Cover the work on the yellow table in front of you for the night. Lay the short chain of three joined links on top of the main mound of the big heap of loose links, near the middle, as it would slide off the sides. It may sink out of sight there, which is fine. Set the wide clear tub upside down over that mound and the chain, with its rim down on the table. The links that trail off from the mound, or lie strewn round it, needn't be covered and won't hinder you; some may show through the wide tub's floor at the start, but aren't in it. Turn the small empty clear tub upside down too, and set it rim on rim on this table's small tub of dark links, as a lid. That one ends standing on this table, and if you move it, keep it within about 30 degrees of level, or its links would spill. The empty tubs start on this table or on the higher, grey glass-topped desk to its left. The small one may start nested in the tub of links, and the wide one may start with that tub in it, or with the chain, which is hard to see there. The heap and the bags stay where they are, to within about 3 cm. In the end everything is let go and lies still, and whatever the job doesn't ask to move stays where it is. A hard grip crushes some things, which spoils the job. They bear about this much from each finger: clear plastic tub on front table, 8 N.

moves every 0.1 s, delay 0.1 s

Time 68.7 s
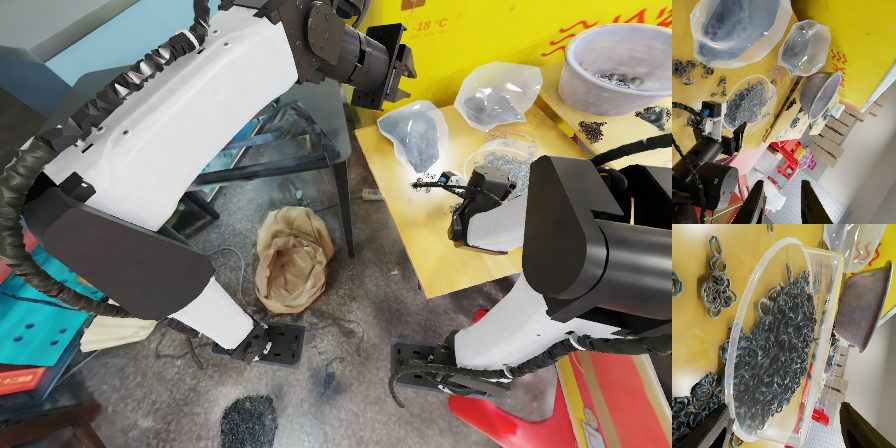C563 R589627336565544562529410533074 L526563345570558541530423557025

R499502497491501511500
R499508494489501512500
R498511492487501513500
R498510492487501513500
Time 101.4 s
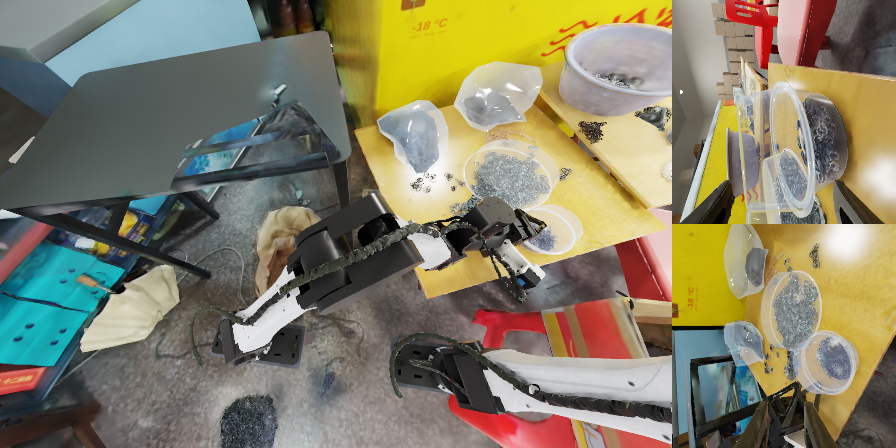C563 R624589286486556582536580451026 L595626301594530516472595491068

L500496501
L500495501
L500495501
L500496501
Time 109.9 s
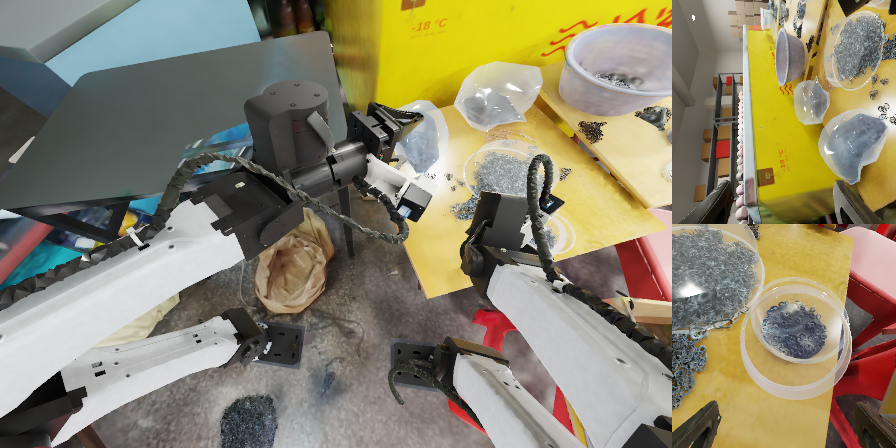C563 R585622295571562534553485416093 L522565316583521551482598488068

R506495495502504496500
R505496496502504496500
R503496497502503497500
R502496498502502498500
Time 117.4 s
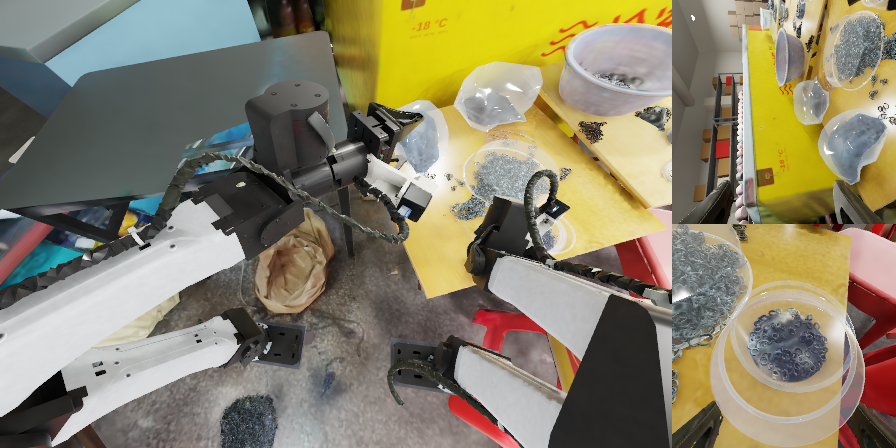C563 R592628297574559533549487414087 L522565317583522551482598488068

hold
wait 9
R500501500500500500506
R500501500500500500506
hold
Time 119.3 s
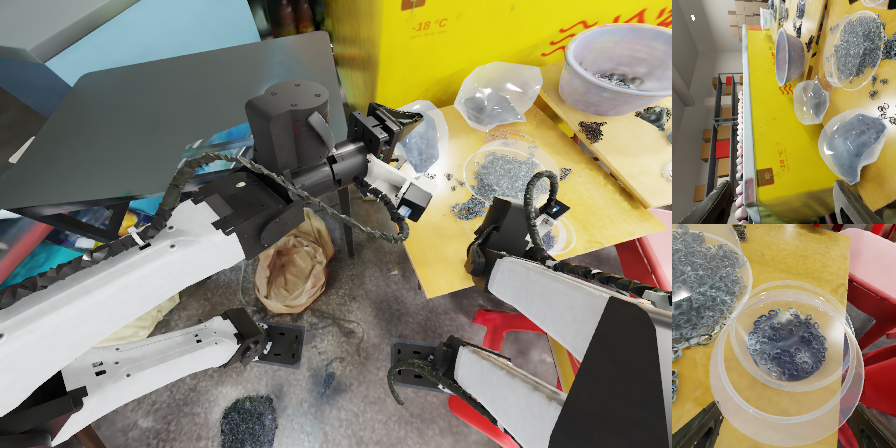C563 R592628297574559533549487414087 L522565317583522551482598488068

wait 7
R500497500
R500494500
R500489500
R500484501
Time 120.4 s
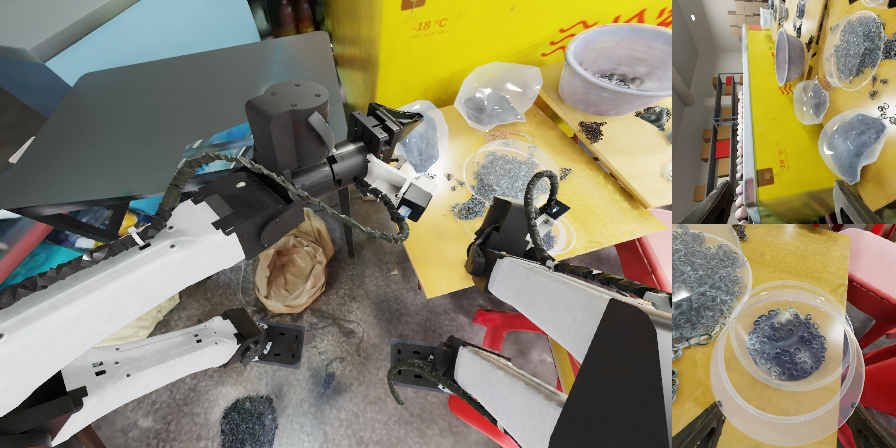C563 R592628296574559533549487414087 L522565317583522551482598488068

R500482502
R501483503
R501488501
R501492500
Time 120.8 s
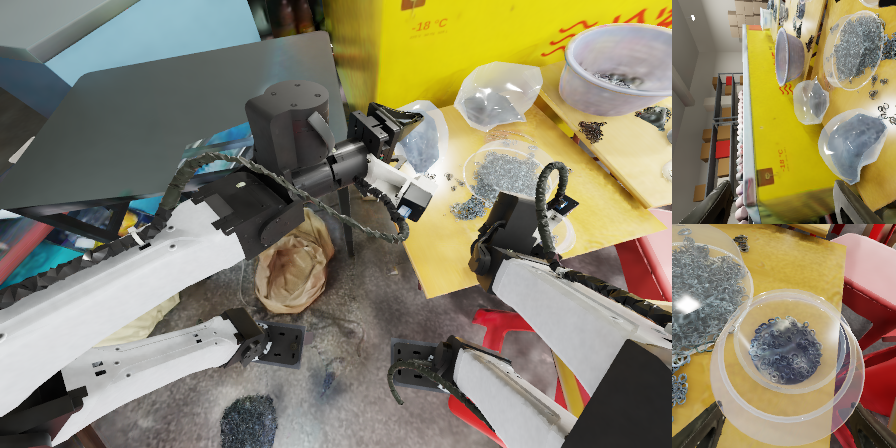C563 R592623297574558534549487414087 L522565317583522551482598488068

R500494501
R501493502
R501493503
R502492504
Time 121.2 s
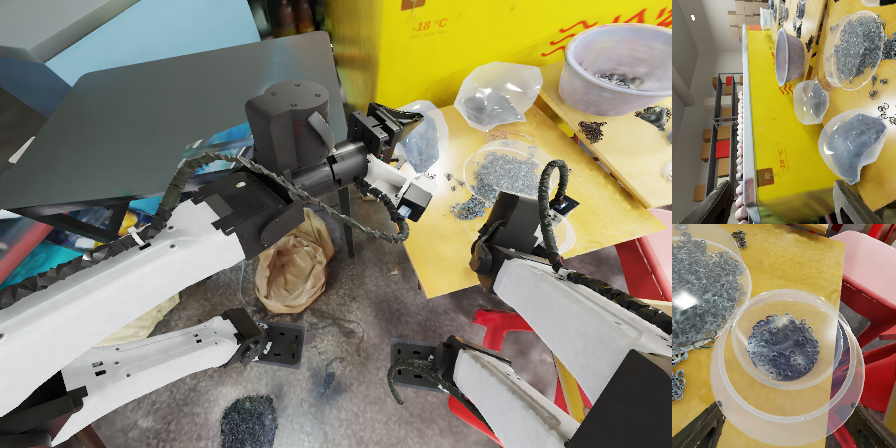C563 R592624296573560533549486414087 L522565317583522551482598488068

R501492504
R501493503
R501496501
hold
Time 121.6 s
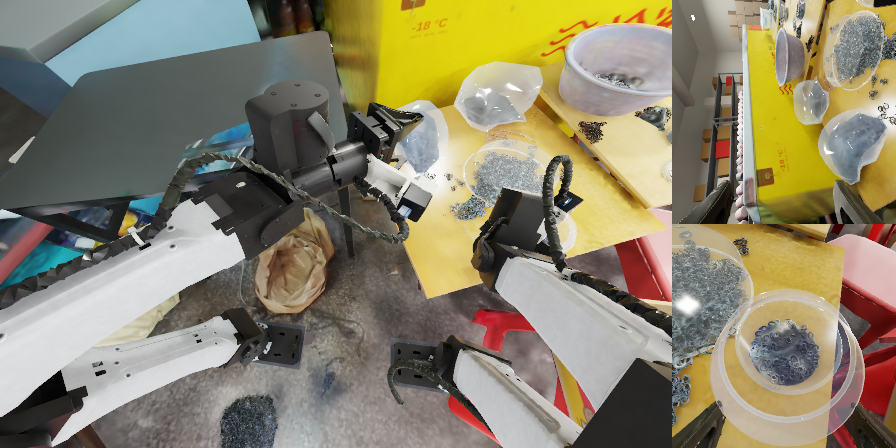C563 R592622297574559534549487414087 L522565317583522551482598488068

hold
hold
R502498501499500504500
R504497502498500507500
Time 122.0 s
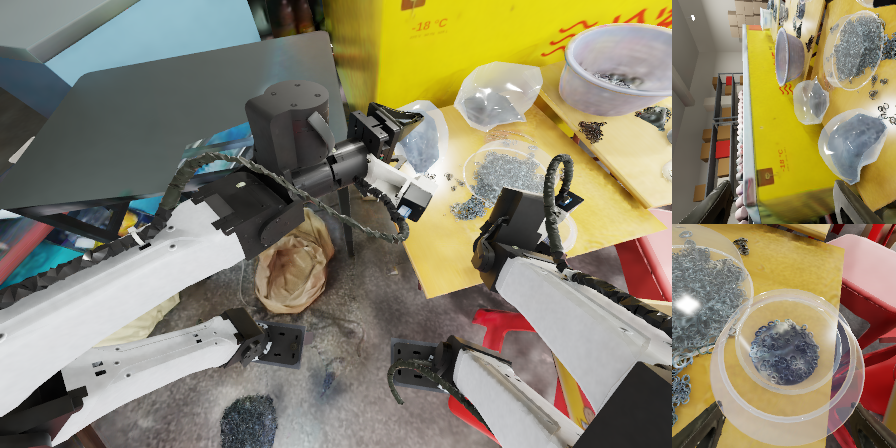C563 R592622297573559533550487414087 L522565317583522551482598488068

R507494503496500512500
R507495502495500515500
R506499500492499518500
R503505498491498521500
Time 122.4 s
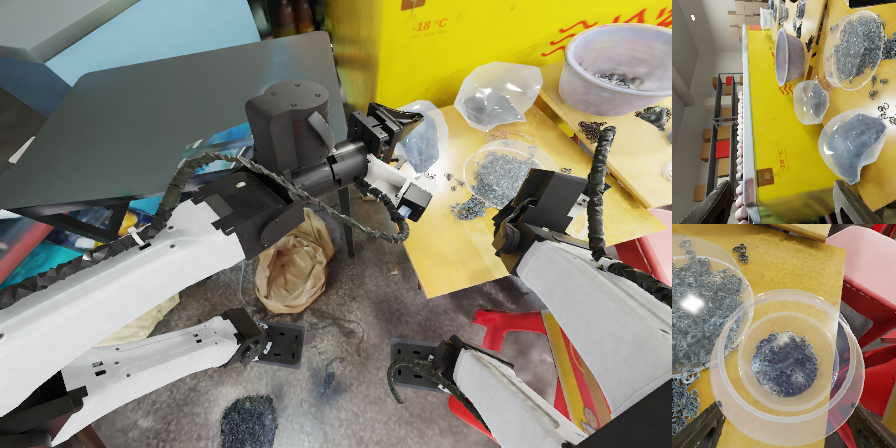C563 R597615300568566532549492413087 L522565317583522551482598488068

R501510496489498522500
R500512496489497523500
R499512497489497523500
R499513497489497523500
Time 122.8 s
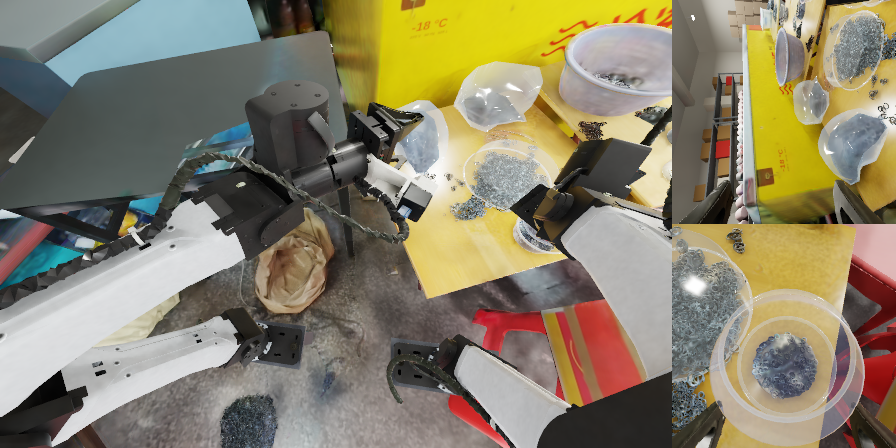C563 R601613300554579528550496413087 L522565317583522551482598488068

R495514496491497518500
R494514495492497516500
R494513495492497516500
R498511497493498515500
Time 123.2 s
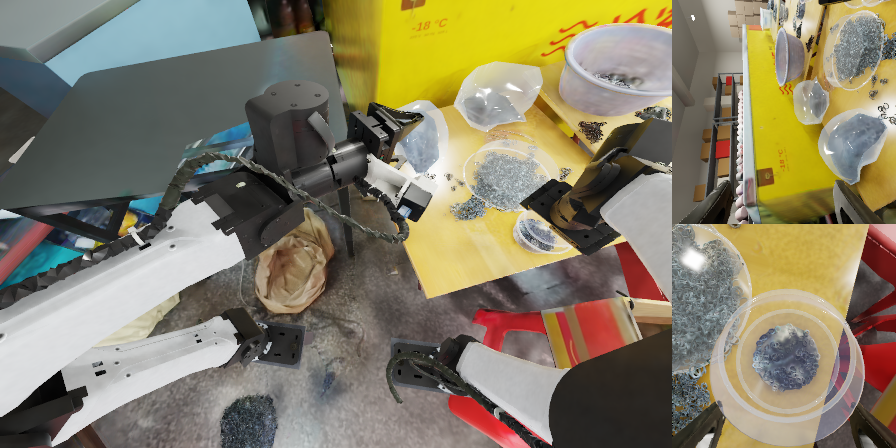C563 R602614301541588523551498414087 L522565317583522551482598488068

R499510498493498515500
R497511497493498515500
R496511496494498513500
R495510496495498511500
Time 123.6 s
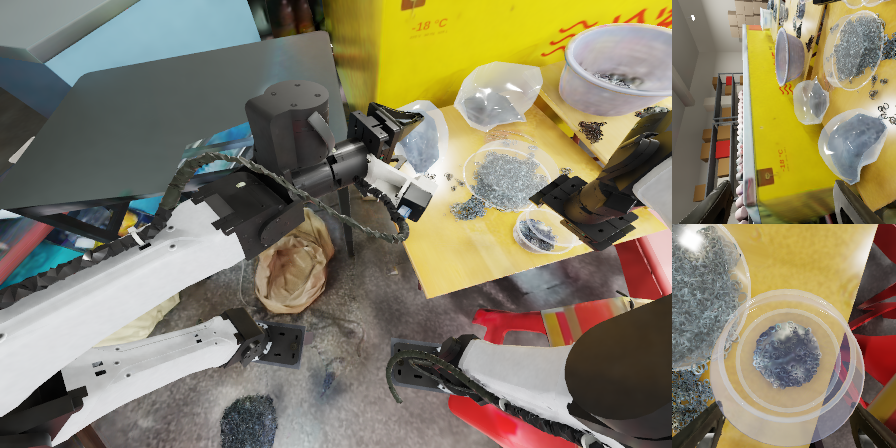C563 R605614302531593520552501414087 L522565317583522551482598488068

R493510495496498508500
R494509496496499506500
R495509497497499504500
R496509497497499504500
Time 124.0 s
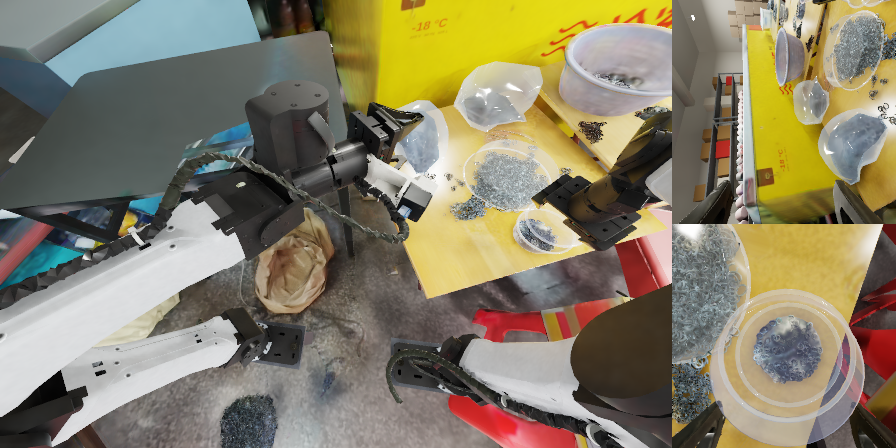C563 R604615301527594519552502415087 L522565317583522551482598488068

R497509498497499503500
R497508498498499503500
R499504498
hold
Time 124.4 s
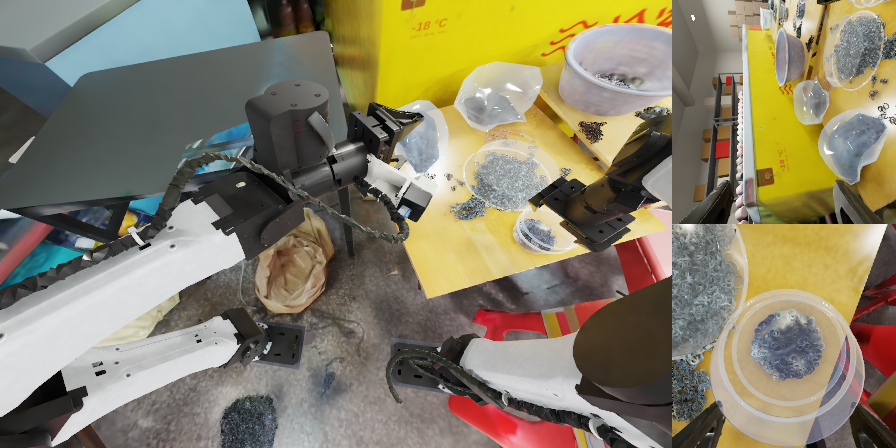C563 R603616301525595517553502415087 L522565317583522551482598488068

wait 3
R500502500
R500505500
R500507500500500499500
R500510500
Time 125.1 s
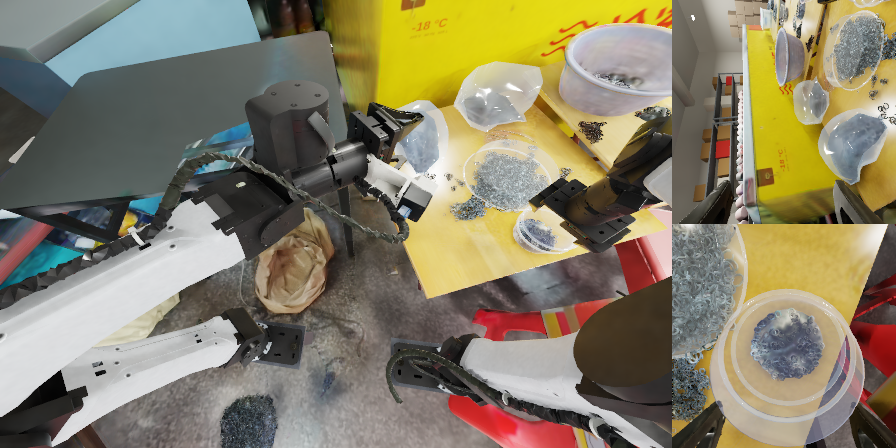C563 R603617301525595517553502415087 L522565317583522551482598488068

R499512499
R499512499500500498500
R500512499
R501509500
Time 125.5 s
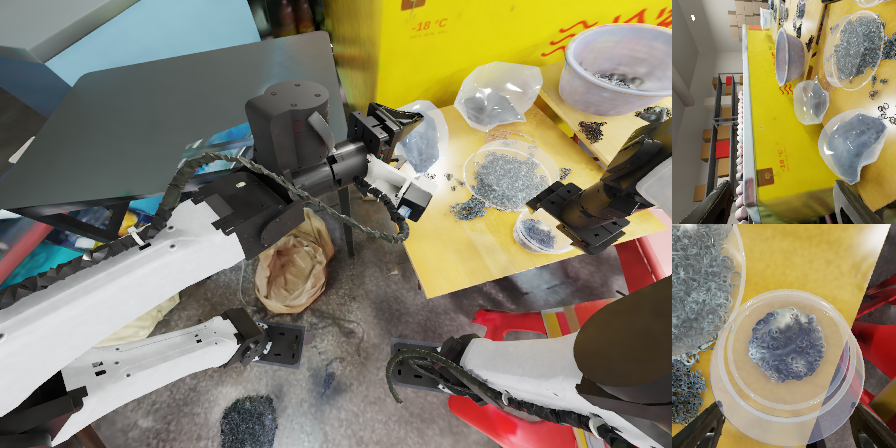C563 R603620300525595517553502415087 L522565317583522551482598488068

R502506500
R502505501
R500505500
R500505499
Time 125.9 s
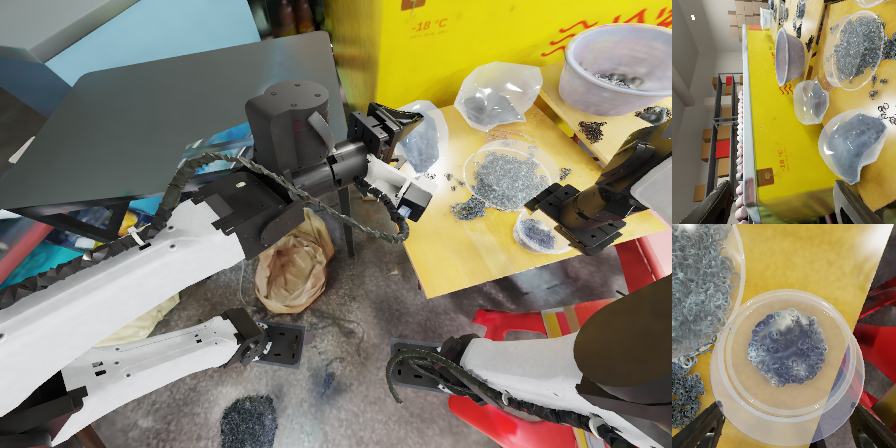C563 R603620301526595518553502415087 L522565317583522551482598488068

R500505498
R500505498
R500504498
R501502499
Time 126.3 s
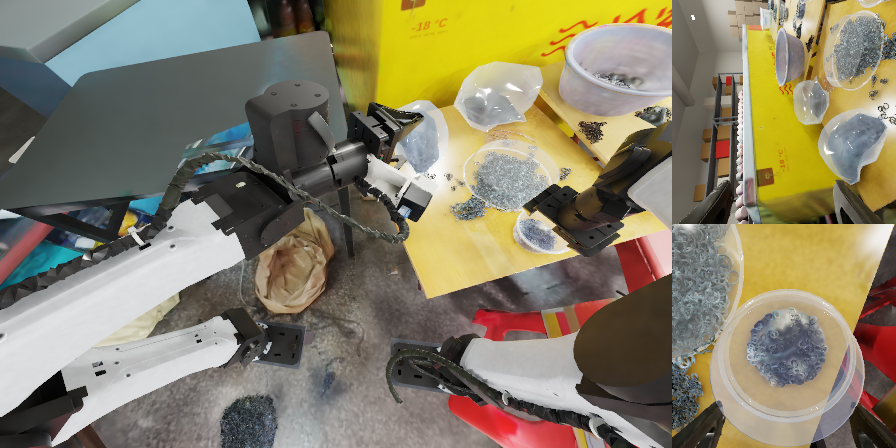C563 R603621300526595518553502415087 L522565317583522551482598488068

hold
hold
hold
hold
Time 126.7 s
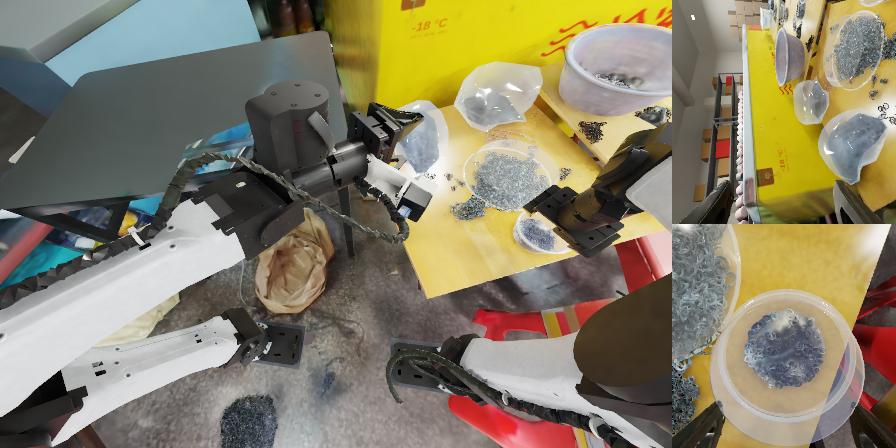C563 R603621300527595518553501415087 L522565317583522551482598488068

hold
R499501500500500500507
R499500500500500500507
R500500500500501500505
hold
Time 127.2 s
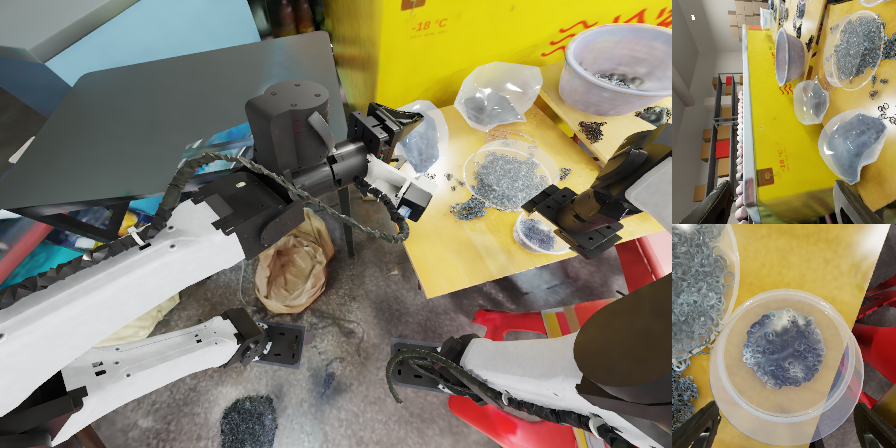C563 R603621300527595517553501415093 L522565317583522551482598488068

hold
hold
hold
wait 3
R499496500
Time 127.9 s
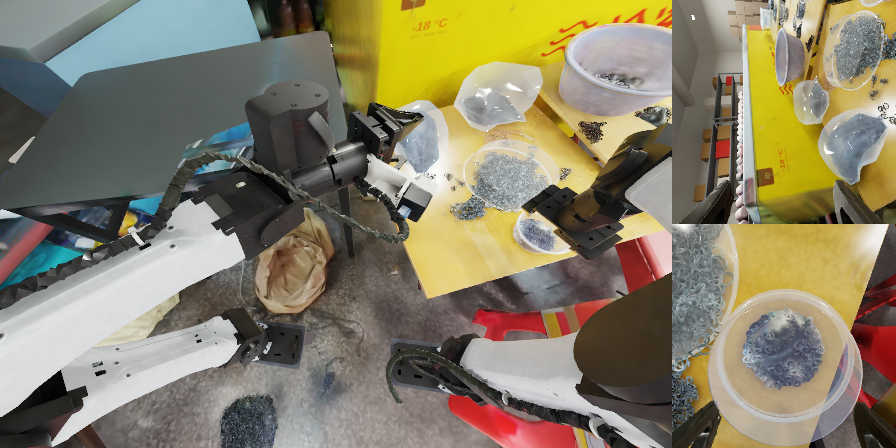C563 R603621300527595517552501415093 L522565317583522551482598488068

R498493499
R497486498
R496478498
R493464497
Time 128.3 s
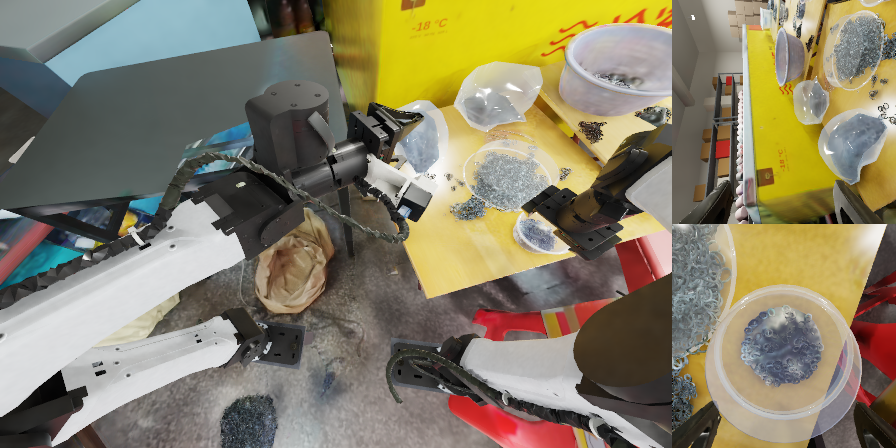C563 R603621299526595516552500414093 L522565317583522551482598488068

R490454496
R489452494
R489457492
R490471491
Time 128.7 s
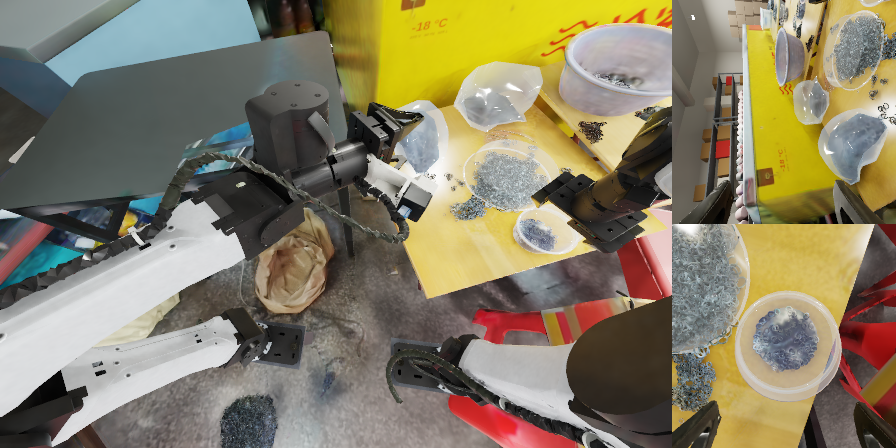C563 R602608299528594518552501415093 L522565317583522551482598488068

R490480492
R492486494
R495487497
R497488498
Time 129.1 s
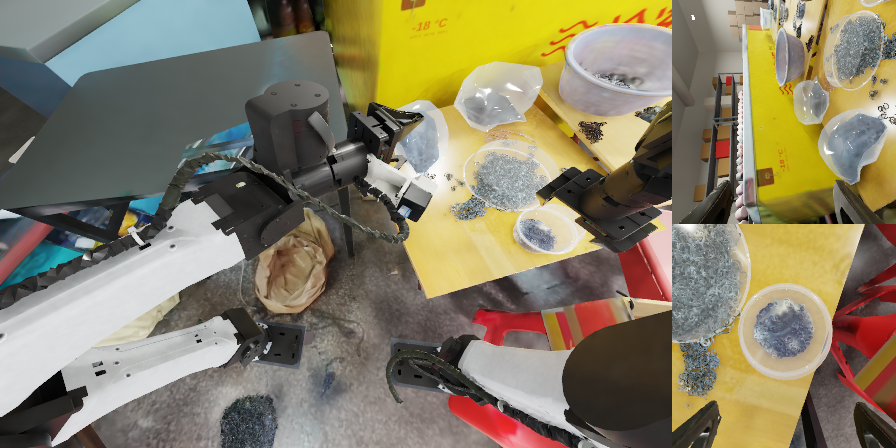C563 R600606297526595515552500414093 L522565317583522551482598488068

R498488499
R499488500
R499488500502499498500
R499489500
